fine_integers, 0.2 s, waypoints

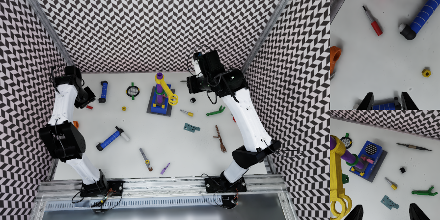R 372 -137 356, 61 17 -78, 26 -96 0, 59. L 398 388 167, 23 6 -97, 62 -78 10, 37. Camera -92 19 943, 49 -3 -87, -3 -100 2
37172,-13669,35564,-28555,-3828,-10079,5933,39763,38789,16718,29219,10338,3696,3665

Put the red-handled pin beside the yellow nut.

34747,-17982,34467,-29150,-2986,-9259,5934,40989,40510,14287,28460,12804,2493,3548
